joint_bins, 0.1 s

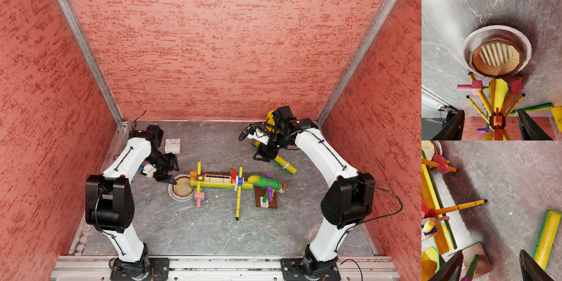R joints 14 104 98 -62 -22 -43, 392 -142 188, 23 43 -87, 88 -48 0, 61. L joints -6 100 82 -71 27 -91, 310 198 133, -5 -45 -89, 100 -8 -2, 61. Camera -116 61 883, 63 -1 -77, 0 -100 1

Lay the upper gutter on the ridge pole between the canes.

122 130 125 133 128 128 166 128 128 128 128 128 128 165
